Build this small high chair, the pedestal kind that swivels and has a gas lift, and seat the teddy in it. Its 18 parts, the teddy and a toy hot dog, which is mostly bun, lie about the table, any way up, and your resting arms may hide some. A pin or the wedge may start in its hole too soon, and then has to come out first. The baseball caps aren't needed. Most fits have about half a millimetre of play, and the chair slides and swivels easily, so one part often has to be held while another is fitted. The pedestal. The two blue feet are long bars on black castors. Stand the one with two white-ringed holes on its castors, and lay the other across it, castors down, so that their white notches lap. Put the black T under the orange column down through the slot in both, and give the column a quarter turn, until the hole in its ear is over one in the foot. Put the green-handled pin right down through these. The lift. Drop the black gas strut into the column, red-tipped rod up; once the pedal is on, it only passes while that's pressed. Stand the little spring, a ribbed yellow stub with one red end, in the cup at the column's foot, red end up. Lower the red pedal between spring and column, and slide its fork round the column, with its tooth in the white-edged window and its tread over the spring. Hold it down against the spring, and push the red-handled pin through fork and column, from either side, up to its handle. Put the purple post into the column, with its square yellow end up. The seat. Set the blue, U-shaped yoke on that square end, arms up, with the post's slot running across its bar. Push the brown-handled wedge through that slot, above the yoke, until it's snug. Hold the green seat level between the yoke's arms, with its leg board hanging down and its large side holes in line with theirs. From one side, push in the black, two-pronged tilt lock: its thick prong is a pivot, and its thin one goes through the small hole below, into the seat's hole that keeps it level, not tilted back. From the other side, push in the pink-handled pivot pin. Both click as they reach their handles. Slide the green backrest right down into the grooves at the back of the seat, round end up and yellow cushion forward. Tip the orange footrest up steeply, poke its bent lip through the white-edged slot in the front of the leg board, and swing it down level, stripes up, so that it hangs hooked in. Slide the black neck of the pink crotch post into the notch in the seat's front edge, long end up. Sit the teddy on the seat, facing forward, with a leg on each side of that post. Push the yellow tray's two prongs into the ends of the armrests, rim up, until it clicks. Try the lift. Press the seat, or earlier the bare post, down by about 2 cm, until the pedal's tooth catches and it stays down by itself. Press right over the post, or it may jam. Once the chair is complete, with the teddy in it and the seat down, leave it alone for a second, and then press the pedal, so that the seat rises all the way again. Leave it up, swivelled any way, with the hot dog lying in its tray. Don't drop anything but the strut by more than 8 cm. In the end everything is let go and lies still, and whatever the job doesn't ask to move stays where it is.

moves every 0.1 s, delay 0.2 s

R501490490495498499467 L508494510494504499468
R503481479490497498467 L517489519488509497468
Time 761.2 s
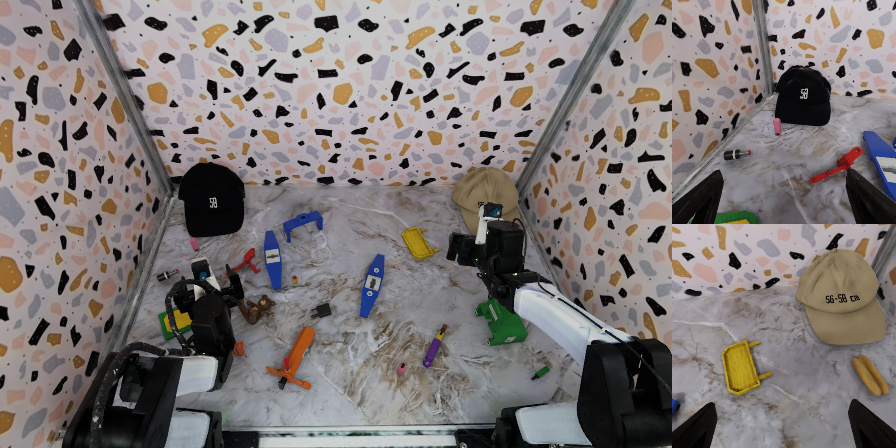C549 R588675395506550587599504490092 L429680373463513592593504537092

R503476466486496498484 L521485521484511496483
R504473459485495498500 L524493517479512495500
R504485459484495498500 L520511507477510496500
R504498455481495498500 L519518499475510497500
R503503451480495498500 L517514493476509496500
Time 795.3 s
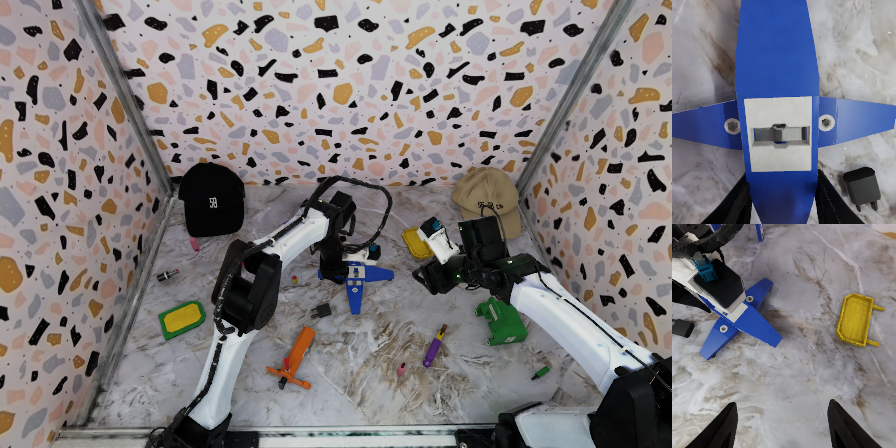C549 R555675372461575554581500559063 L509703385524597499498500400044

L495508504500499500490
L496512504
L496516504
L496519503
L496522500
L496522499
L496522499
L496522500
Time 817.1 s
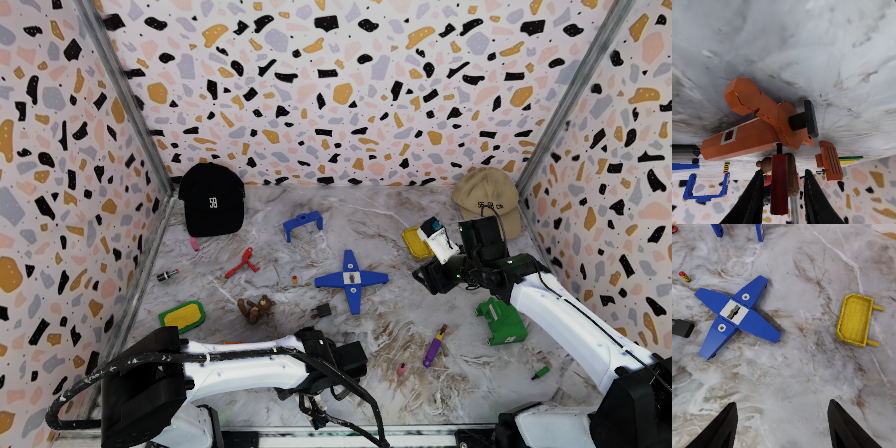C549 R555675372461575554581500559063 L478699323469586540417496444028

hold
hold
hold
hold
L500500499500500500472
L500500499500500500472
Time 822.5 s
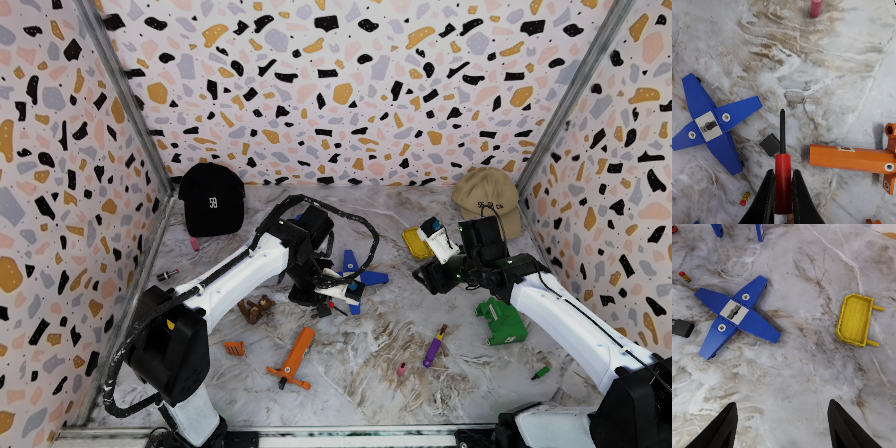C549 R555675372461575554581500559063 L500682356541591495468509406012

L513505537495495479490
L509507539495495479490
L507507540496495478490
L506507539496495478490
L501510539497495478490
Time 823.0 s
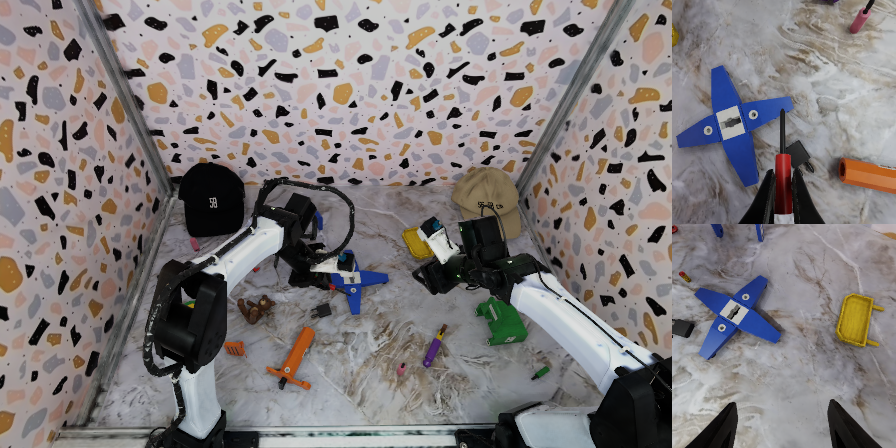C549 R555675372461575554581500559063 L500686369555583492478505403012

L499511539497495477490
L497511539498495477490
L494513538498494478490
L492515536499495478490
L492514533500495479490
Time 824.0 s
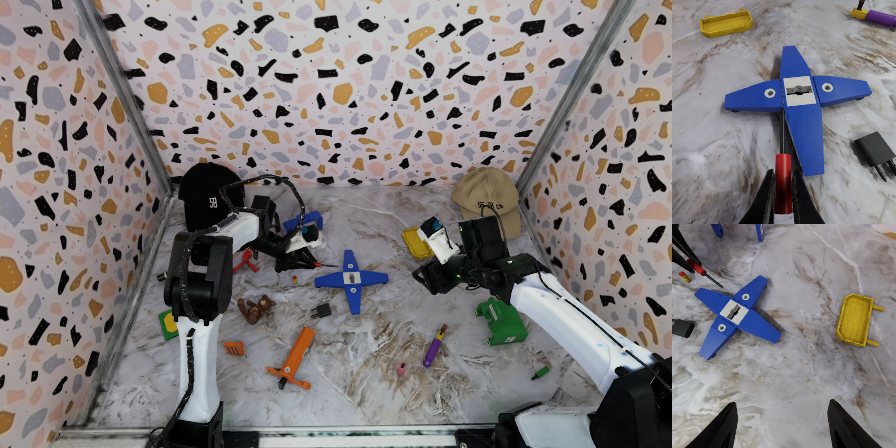C549 R555675372461575554581500559063 L491700392580560497497498400012

L499509509502499491490
L499508508501499491490
L499508506501499492490
L499510505500499492490
L499510505500499492490
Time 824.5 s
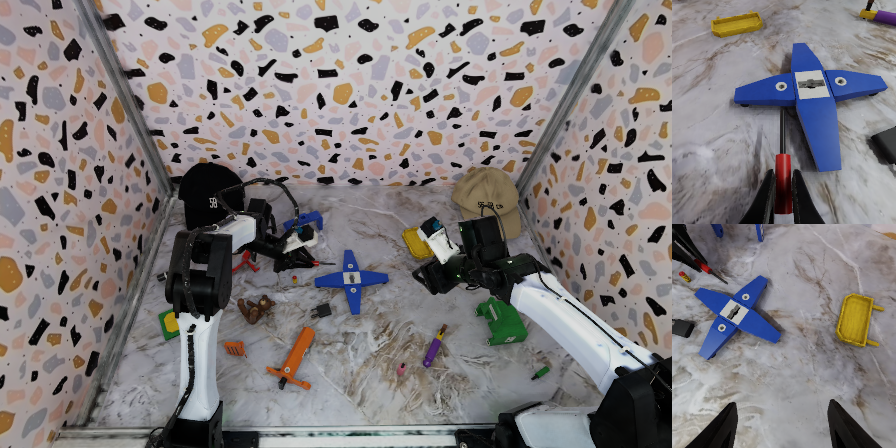C549 R555675372461575554581500559063 L490703394583556499499499400012

L500510503499500492490
L500508502499500493490
L501505501499500494490
L502502501500500494490
L502501501501500494490
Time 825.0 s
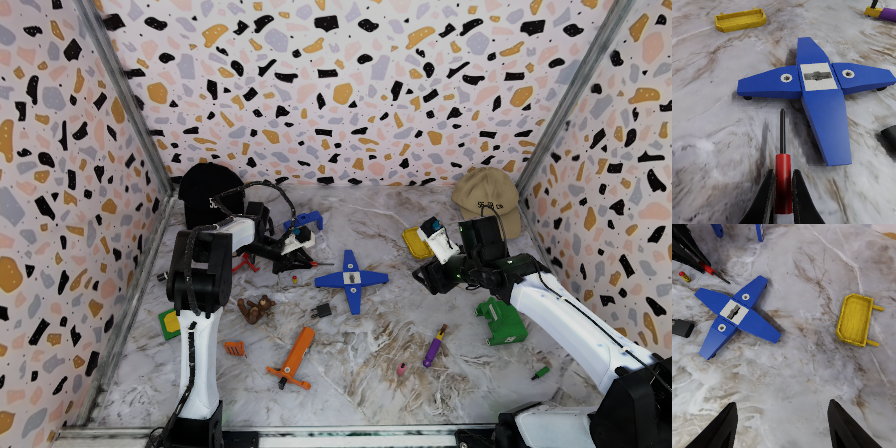C549 R555675372461575554581500559063 L489706395583555500500499400012

L502501501501500494490
L502502500500500495490
L501504498499500497490
L501504498
L500503498
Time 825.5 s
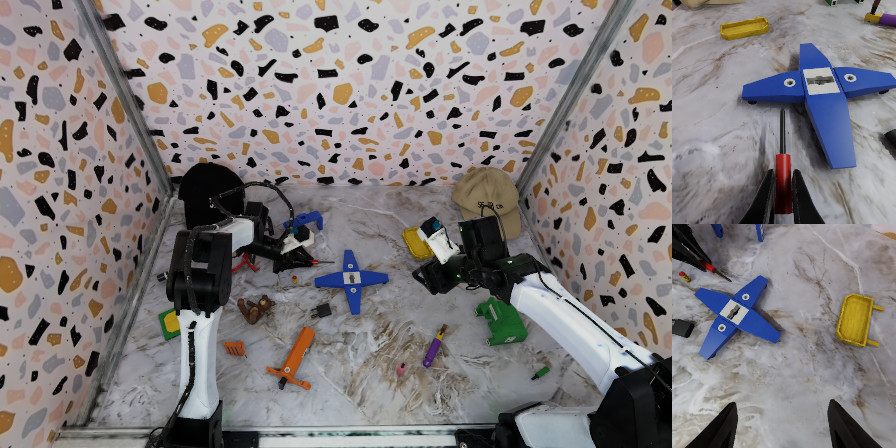C549 R555675372461575554581500559063 L489706396586551500500500400012

hold
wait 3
L500504500
L500508500499501501490
L500511500
L500509501
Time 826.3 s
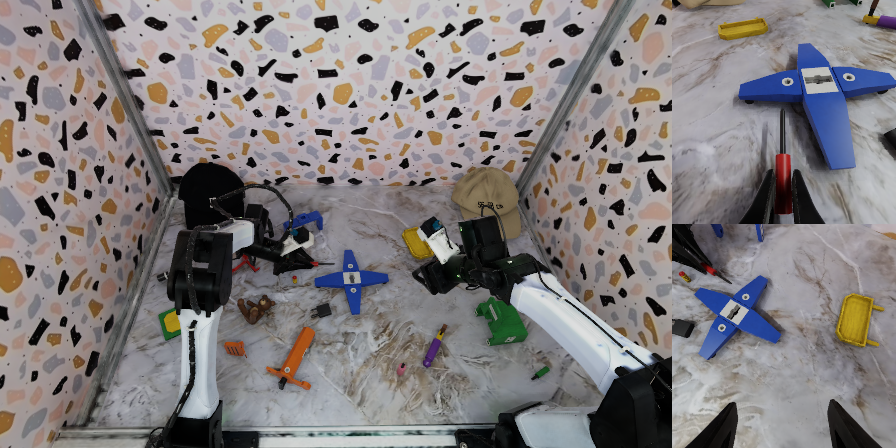C549 R555675372461575554581500559063 L489708396586551499500499400012

L501506502
L501503502
L502505502502502502490
L502506502502502502490
L502505502
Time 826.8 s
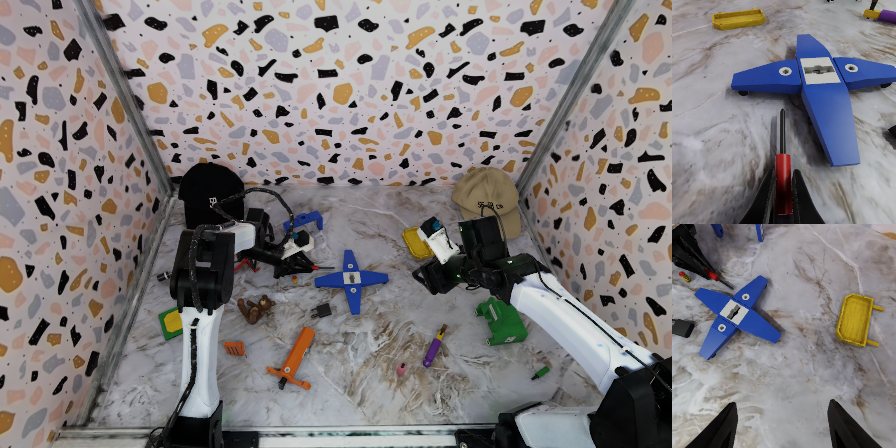C549 R555675372461575554581500559063 L489710395586551498500497400012

L502501503502501502490
L502500503502501502490
L502500503502501502490
L501500503502501502490
L500500503
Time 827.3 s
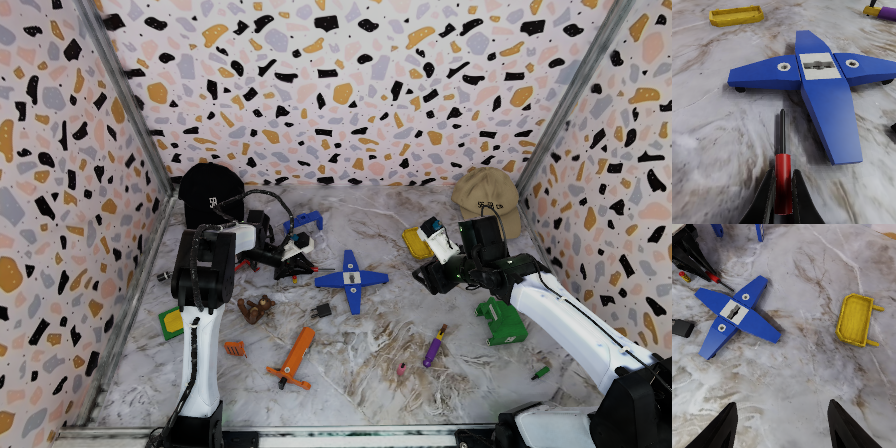C549 R555675372461575554581500559063 L489712395586551498499497400012

hold
hold
hold
hold
hold
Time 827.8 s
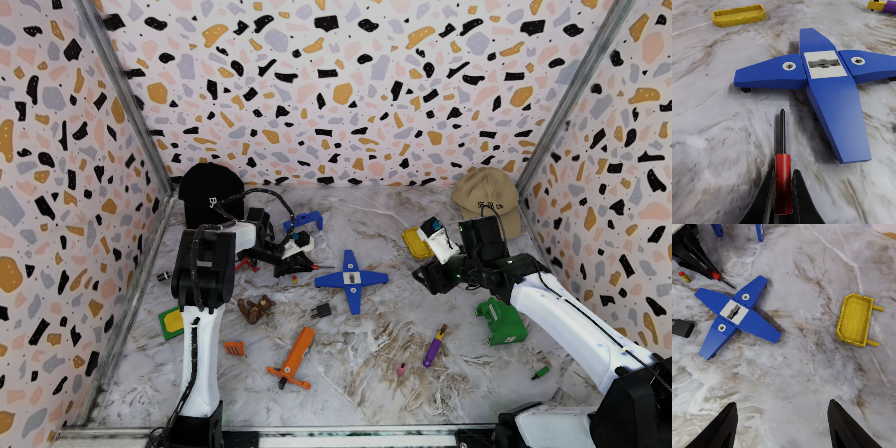C549 R555675372461575554581500559063 L489712396585552499499499400012

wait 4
L500500500500500500514
L500500500500500500509
L500500500500500500507
hold
hold
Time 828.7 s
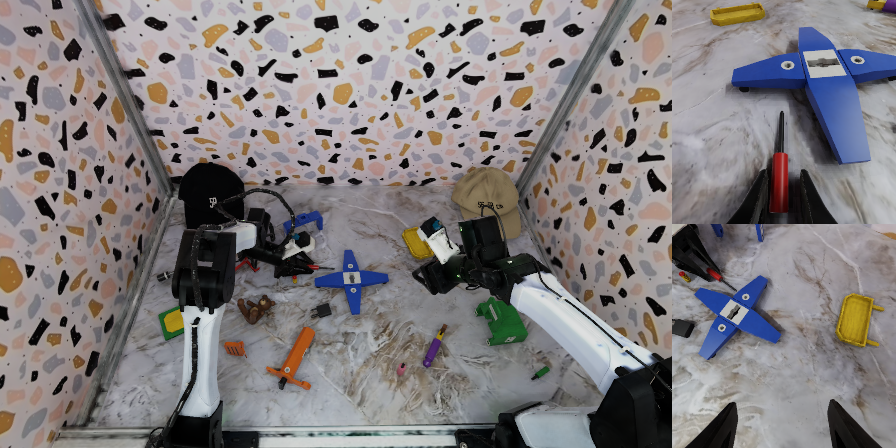C549 R555675372461575554581500559063 L489712396585552499499499400021

hold
hold
L489495499
L479490499
L475480496497499502500
L472473493493497505500
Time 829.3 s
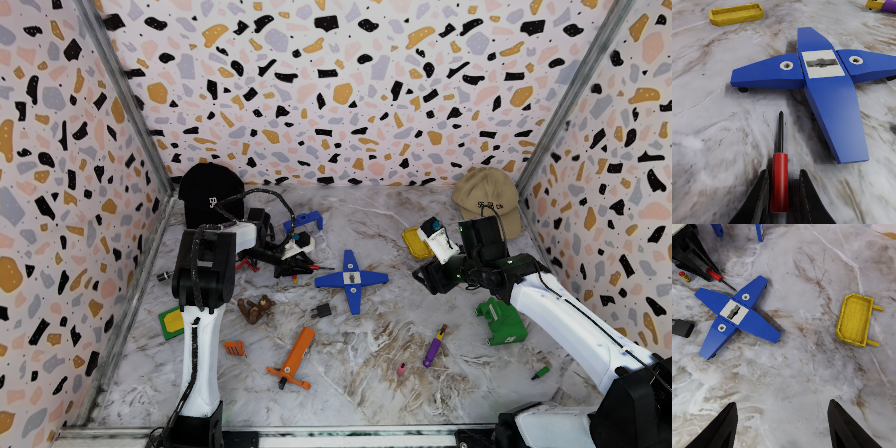C549 R555675372461575554581500559063 L489711396585552497498499400021

L486475484486495509500
L502476477482495513500
L510477474481493515500
L514479472481492517500
L512483470481490518536
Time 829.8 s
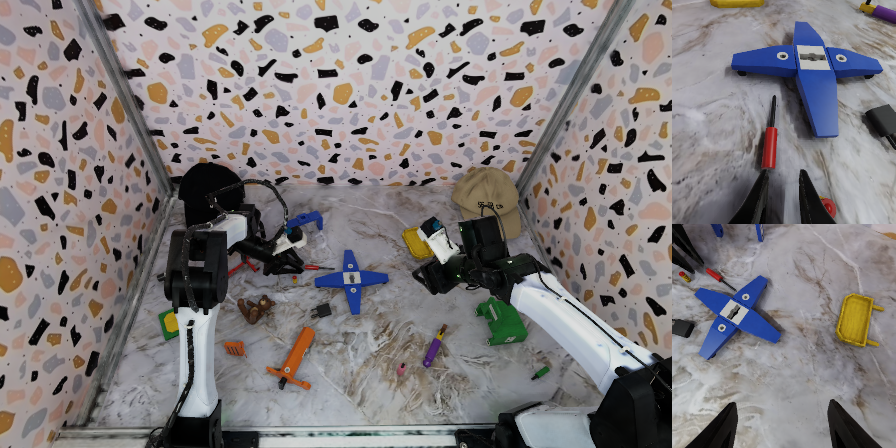C549 R555675372461575554581500559063 L486706391578562492504482402021

L507488469480488519536
L504491469480486519518
L503492469482485520500
L502491468483484521500
L501490469485484521500
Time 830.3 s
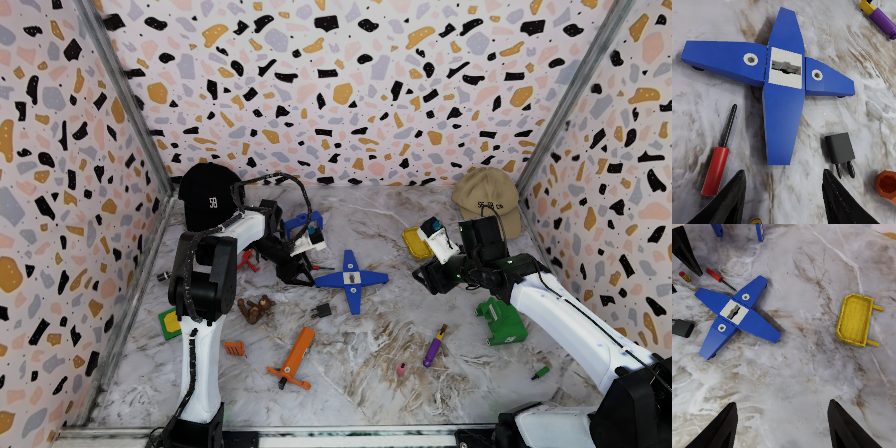C549 R555675372461575554581500559063 L491703382565574484517465408056

L499489470487483522500
L497491470488482522500
L495491470490481522500
L493491470491480523500
L492491471493479523500
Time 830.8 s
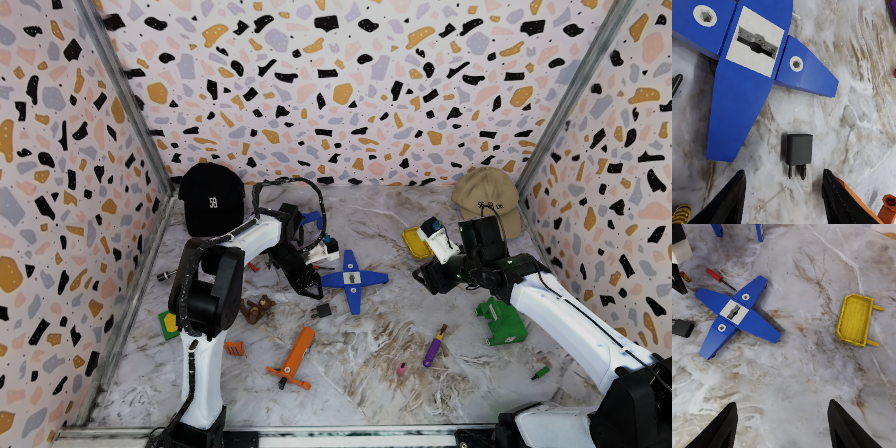C549 R555675372461575554581500559063 L494702370548586480541458419056

L490491472495479523500
L488491473497478523500
L486491473499477522500
L485491475501477522500
L484491476503476522500
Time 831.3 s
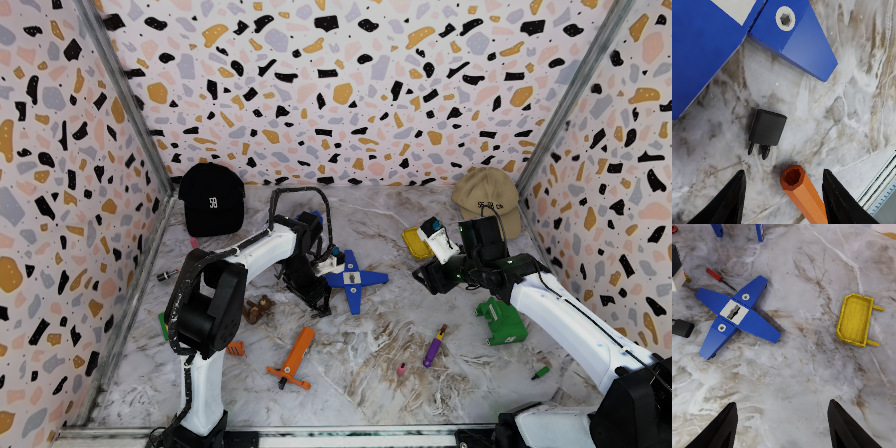C549 R555675372461575554581500559063 L494700359527594481566467432056

L485493485503481516500
L484494486505482515500
L484495487505483514500
L484494487506484513500
L488494489506487510500
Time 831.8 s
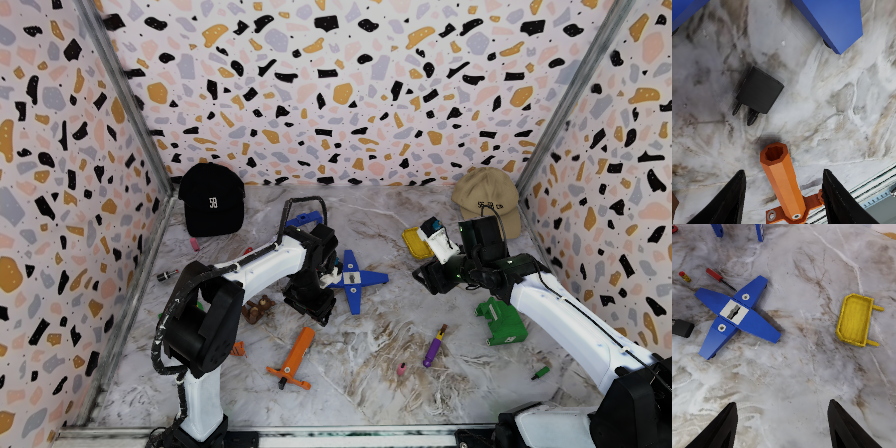C549 R555675372461575554581500559063 L492700352511598486583484446056

L488496491506489508500
L488498492506490507500
L489499493506491507500
L491498494507492506500
L493497497507493505500
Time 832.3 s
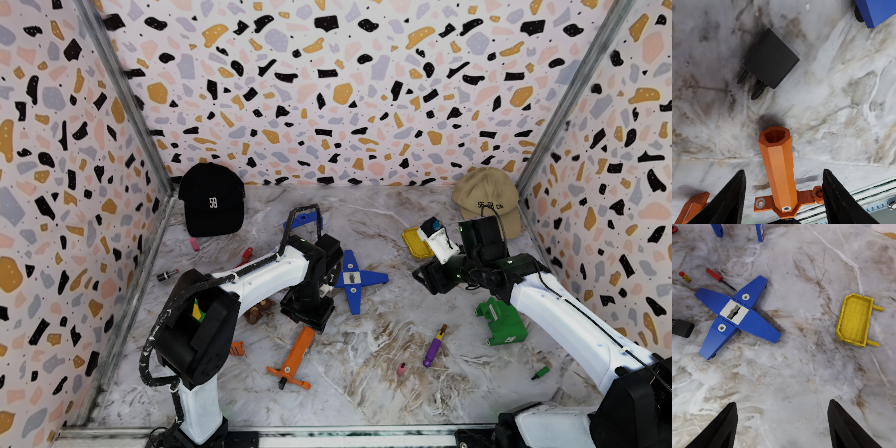C549 R555675372461575554581500559063 L490700347502599489589493454056

L493496499506494503500
L494495501505496502500
L494495502505496501500
L494495502505497501500
L494495502505497501500
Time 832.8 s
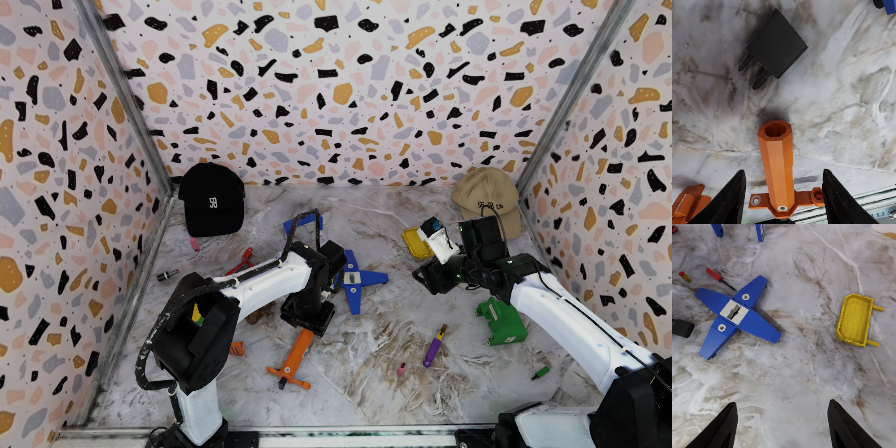C549 R555675372461575554581500559063 L490701346499600491590497457056

L494495501504498501500
L495495501504498500500
L497497502
L498500501
hold
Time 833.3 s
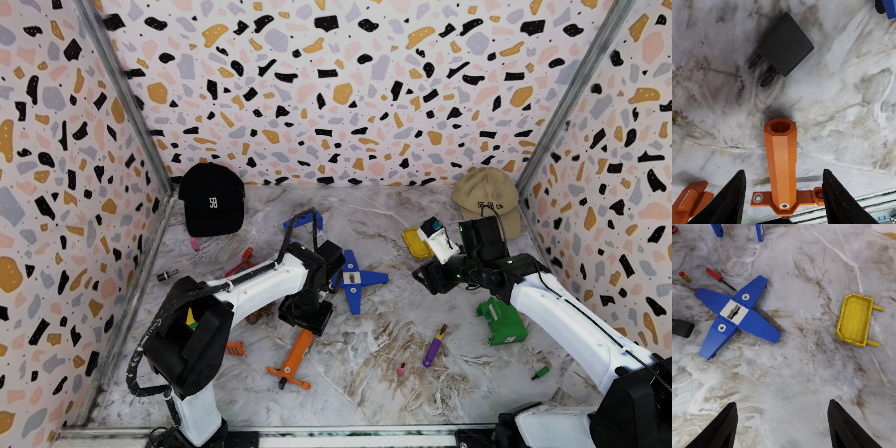C549 R555675372461575554581500559063 L488699346499600495591499459056

hold
hold
hold
hold
L500510499
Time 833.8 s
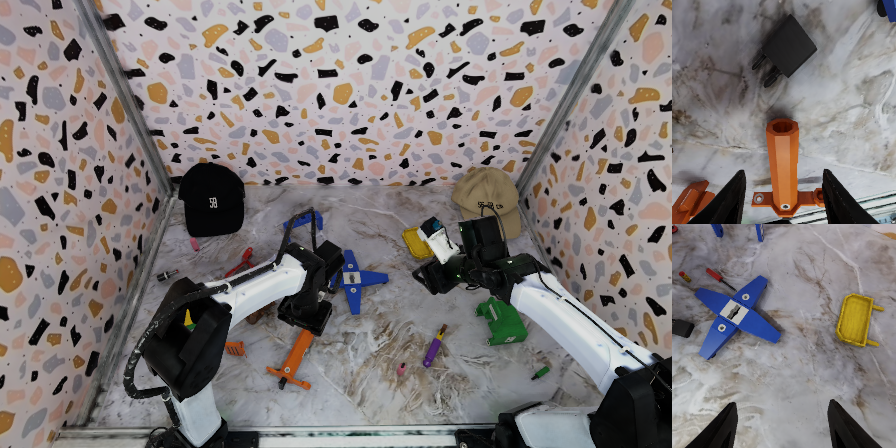C549 R555675372461575554581500559063 L488699346499600496591499459056

L501518500
L501518500
L502518502
L502518502
L501520501
L501519500
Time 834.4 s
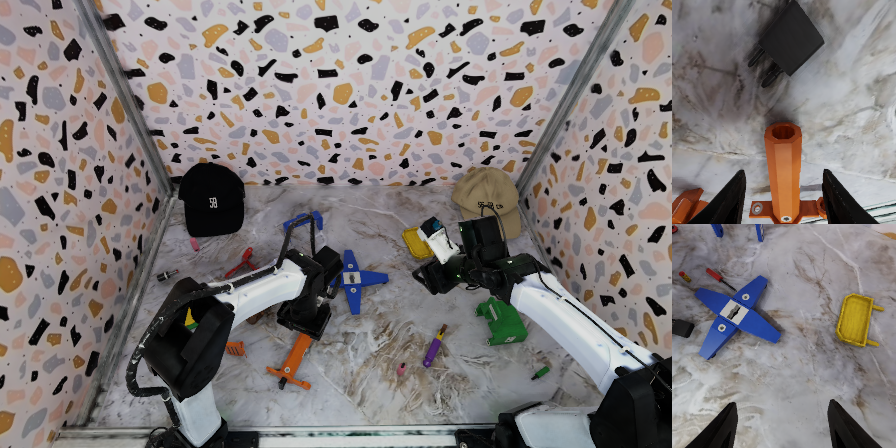C549 R555675372461575554581500559063 L488704346500600497591499459056

L502515501
L501513501499500501500
L501513501
L500515499498500502500
L499515498498500502500
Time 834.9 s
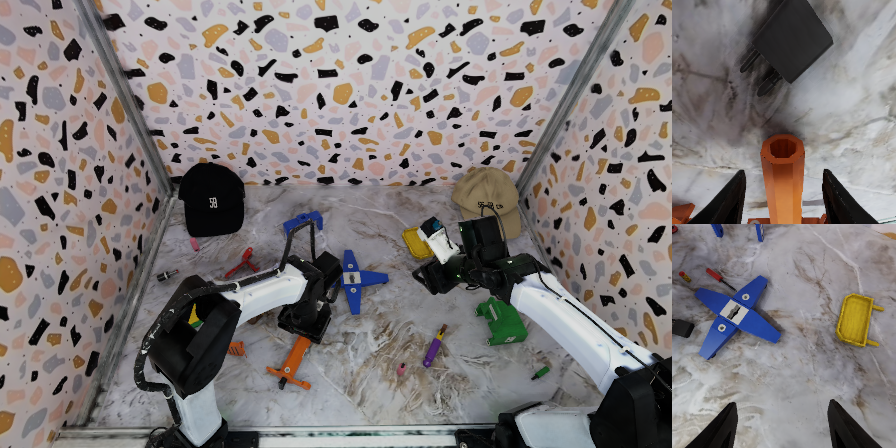C549 R555675372461575554581500559063 L488708346500600497591499459056

L499512498
L499509499
L500507500
L500506500
L500506499
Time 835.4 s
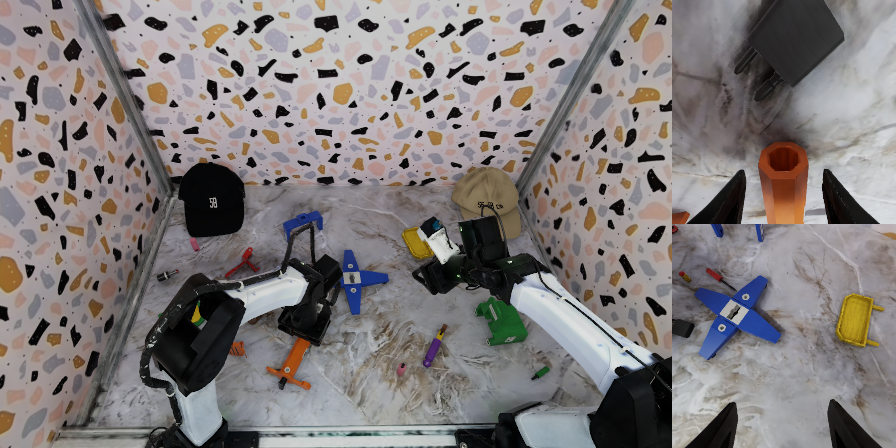C549 R555675372461575554581500559063 L487710345499600496591499459056

L499507498
L499505499
L500503499
hold
hold
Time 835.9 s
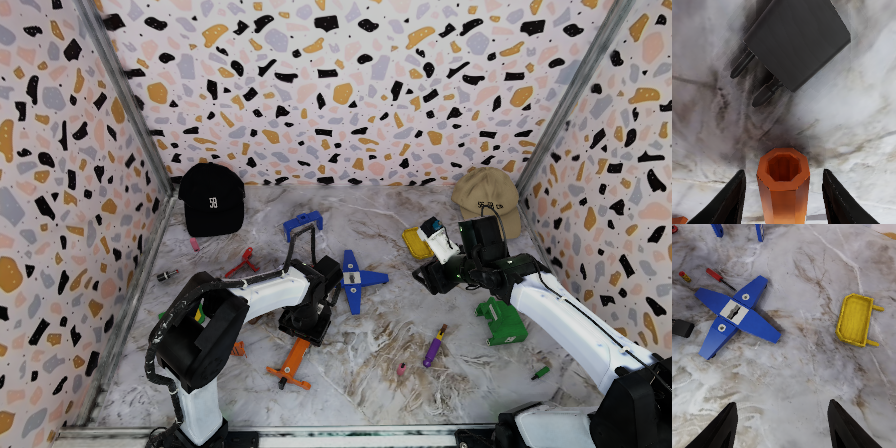C549 R555675372461575554581500559063 L488712346498600496591500459056

hold
L500500500499500500463
L500500500499500500463
L500500500500500500481
L500499500500500500489
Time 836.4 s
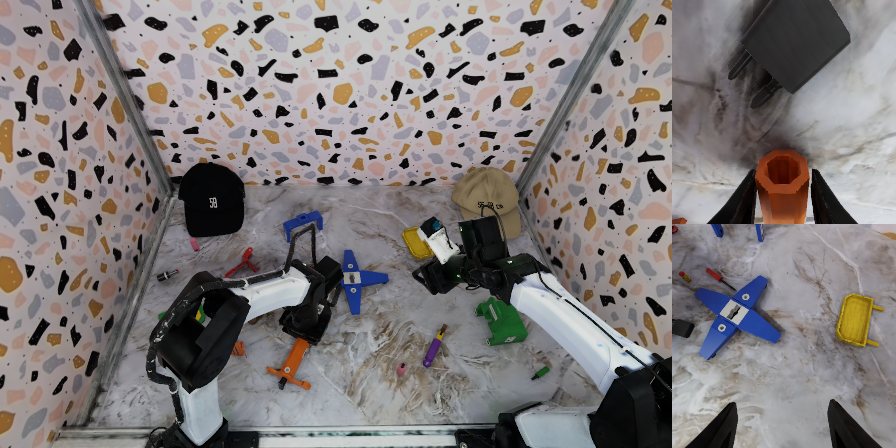C549 R555675372461575554581500559063 L488712345498600495591500459032

L500499500500500500488
L500499500500500500488
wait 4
L500486500
L499473500
L502451506505501498490
L505434512512502495490
L508427520520503493490
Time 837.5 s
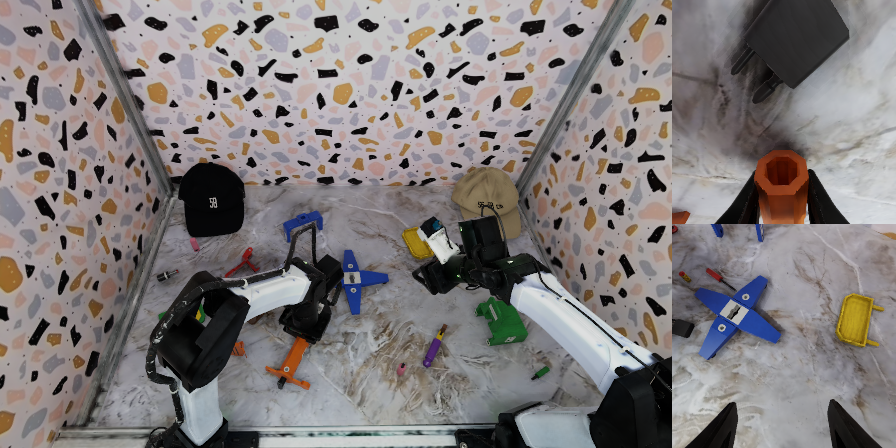C549 R555675372461575554581500559063 L488706347498600496591500459032

L510430525524504493490
L512444530525504494490
L514455534526504495490
L516462538527503496490
L521461544531503494490
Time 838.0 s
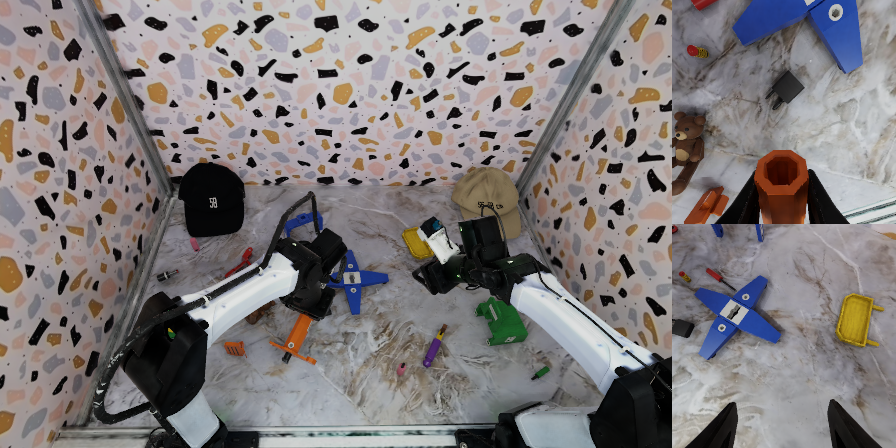C549 R555675372461575554581500559063 L492687354505598519590503457032

L519464538526502494490
L521462541528502493490
L524460544530501492490
L521463538526501493490
L523462540528500492490
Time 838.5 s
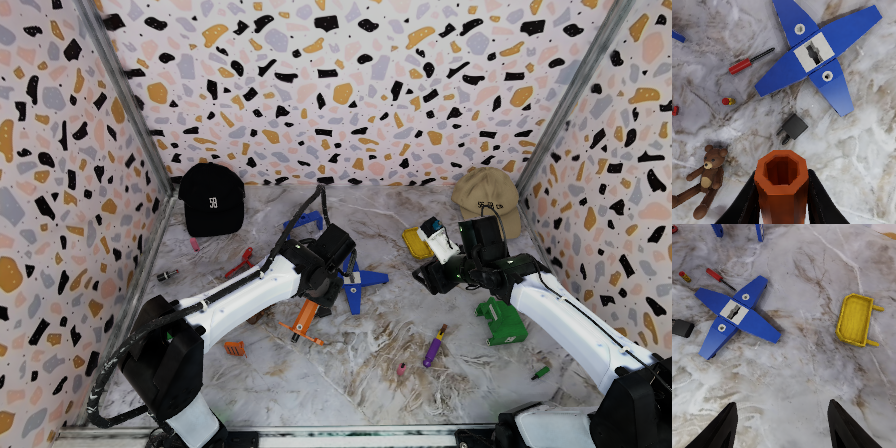C549 R555675372461575554581500559063 L498681365509589544589512457032

L524462542530499493490
L528462546533498492490
L529464546534497492490
L528469544534495492490
L526469542534494491490
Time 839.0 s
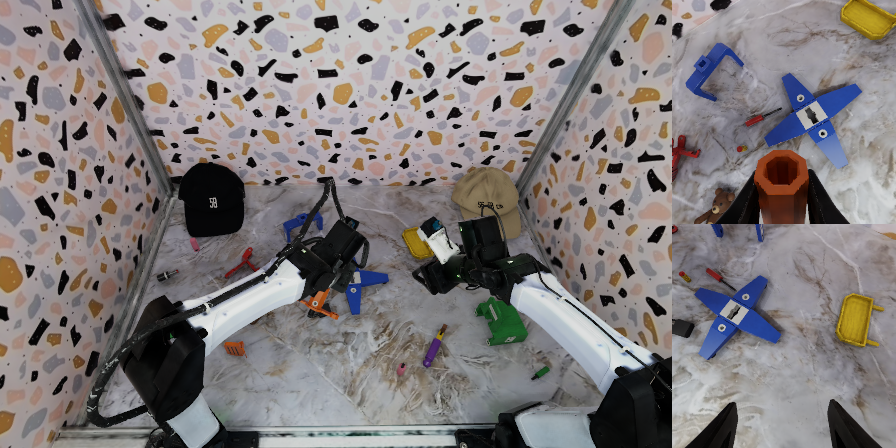C549 R555675372461575554581500559063 L506674376514574565590518461032

L524466539534492490490
L522463536535491488490
L520462531535489487490
L516463525534488486490
L512466519533487484490
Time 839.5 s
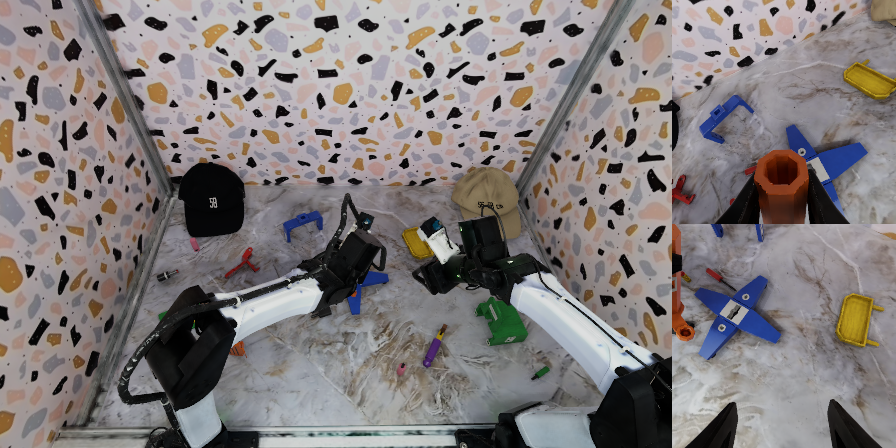C549 R555675372461575554581500559063 L516672387512548587594523474032

L507467514533486482490
L501472508532484481490
L497474502531483479490
L494477499526486481490
L492477498521489482490
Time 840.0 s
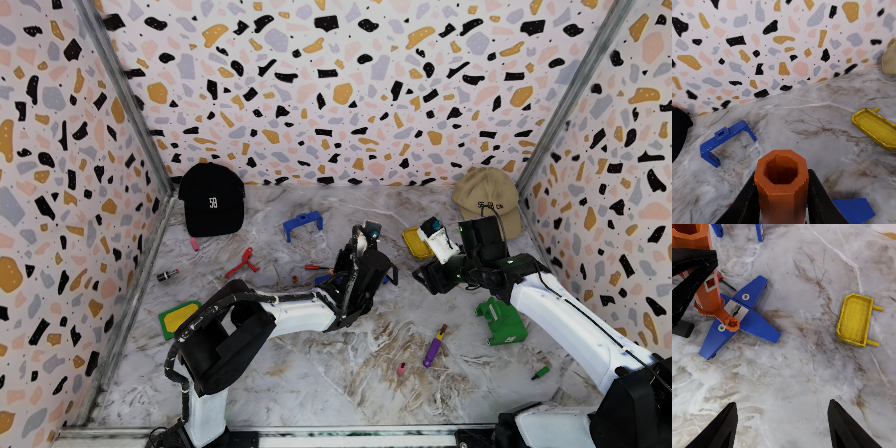C549 R555675372461575554581500559063 L519674389504523597598518491032

L492476498517492484490
L493478498514494486490
L495483496512495488490
L496489496510496490490
L496491496509497491490
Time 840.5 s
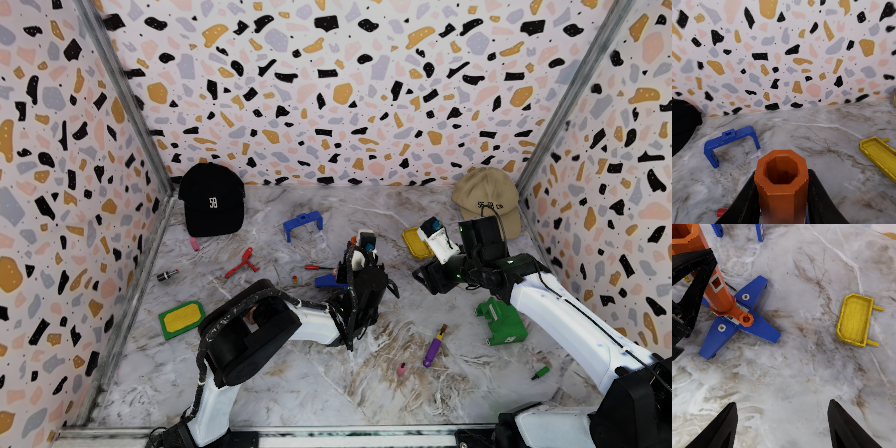C549 R555675372461575554581500559063 L518674388497508600600507503032

L496491496508497492490
L497488497508498493490
L498486498507499494490
L499486499506499494490
L498486499505499495490
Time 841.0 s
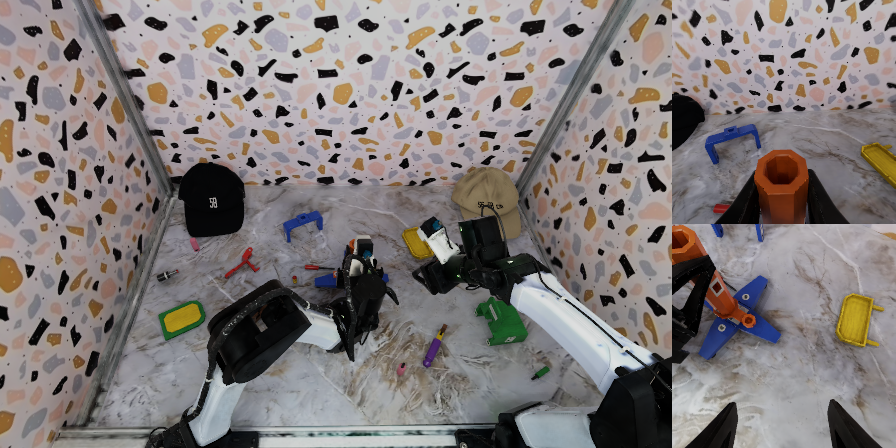C549 R555675372461575554581500559063 L517675387495505600600504505032

L499487499505499495490
L499487499505500495490
L500488499504500496490
L500491499503500496490
L500493499502500498490
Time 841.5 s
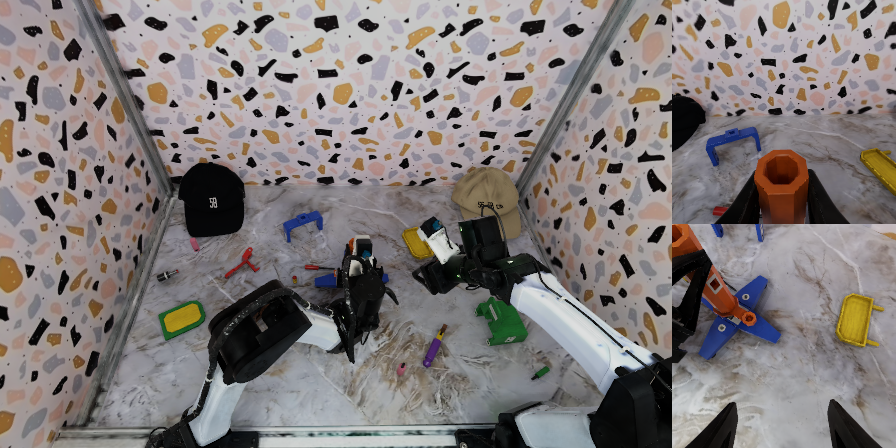C549 R555675372461575554581500559063 L517673387494502600600501506032

L500495500
L500497500
hold
hold
hold
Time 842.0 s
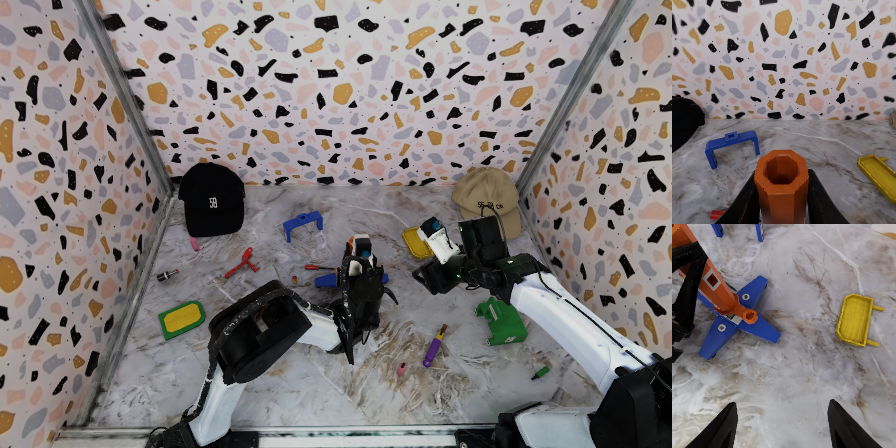C549 R555675372461575554581500559063 L517672387494501600600500506032

L498503501
L497506502500499500490
L497506502
L499509502
L499513502
L500513502
L500514501
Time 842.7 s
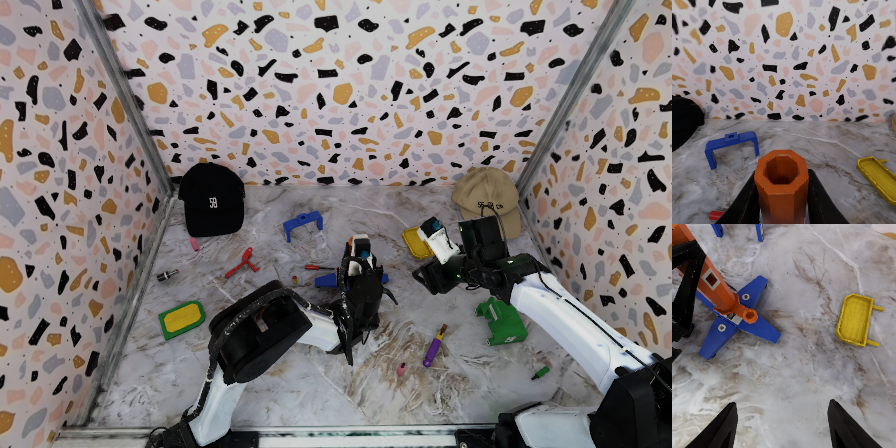C549 R555675372461575554581500559063 L517672387494500600600498506032

L500514501
L499513501
L499512501
L499509501
L500507501
